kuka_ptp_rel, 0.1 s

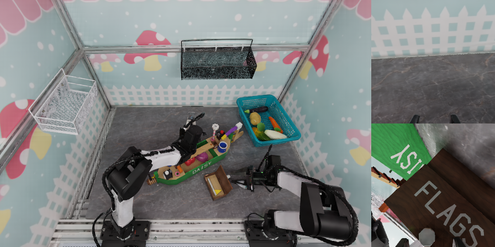R joints -7 78 23 -20 -69 59, 204 -174 86, 21 91 -36, -72 -10 -68, 36. L joints -44 109 66 21 -39 -11, 446 24 179, 96 -4 -29, -5 -100 -4, 24. Camera -118 47 886, 63 0 -78, 0 -100 0

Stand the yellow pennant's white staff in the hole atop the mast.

R: PTP_REL {A1 -1.39, A2 0.72, A3 2.66, A4 -7.38, A5 0.77, A6 -6.57}
R: GRIP(36.6)
L: GRIP(23.9)
